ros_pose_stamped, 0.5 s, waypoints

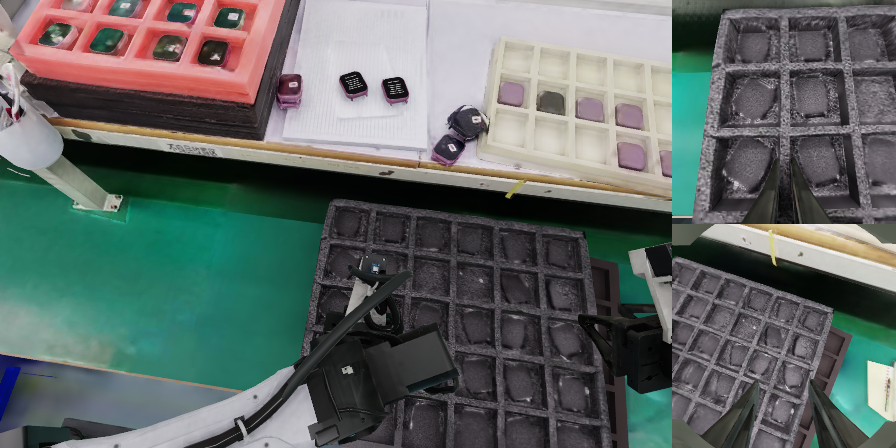R 291 -338 247, 54 20 -82, 34 -94 0, 49. L 276 -46 136, 58 1 -81, -1 -100 -2, 10. Camera 170 -23 699, 40 6 -92, 14 -99 0
right_pose: {position: {x: 0.2907, y: -0.3384, z: 0.2475}, orientation: {x: -0.940, y: -0.164, z: -0.296, w: 0.053}}
right_gripper: {position: 0.0494}
left_pose: {position: {x: 0.2759, y: -0.0457, z: 0.1358}, orientation: {x: -0.952, y: 0.008, z: -0.306, w: 0.007}}
left_gripper: {position: 0.0096}

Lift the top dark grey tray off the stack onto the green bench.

right_pose: {position: {x: 0.2907, y: -0.3382, z: 0.2475}, orientation: {x: -0.939, y: -0.165, z: -0.296, w: 0.053}}
right_gripper: {position: 0.0498}
left_pose: {position: {x: 0.2809, y: 0.1651, z: 0.1378}, orientation: {x: -0.953, y: 0.005, z: -0.302, w: -0.002}}
left_gripper: {position: 0.0000}
